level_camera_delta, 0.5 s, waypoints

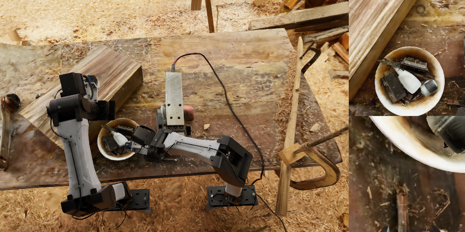R -113 897 282, -26 96 14, 11 -12 99, 37. L -276 674 368, -1 89 45, 100 -1 3, 95. Camera 971, -1 89 46, 100 1 0

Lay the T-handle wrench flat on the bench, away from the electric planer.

R502566498498500501499
